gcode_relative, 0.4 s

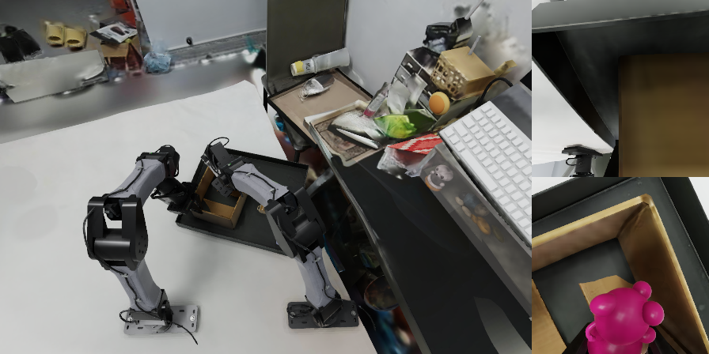R 420 48 66, 42 13 -90, 69 -69 22, 44. L 309 138 75, -15 -46 -87, 93 -37 3, 3. Camera -85 -50 945, 51 -3 -86, -3 -100 2

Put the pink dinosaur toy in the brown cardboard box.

T1 G91 G1 X2.9 Y4.2 Z-11.5 A-0.2 B-0.1 C0.3 S0.0
T2 G91 G1 X0.0 Y0.0 Z0.0 A0.0 B0.0 C0.0 S0.0
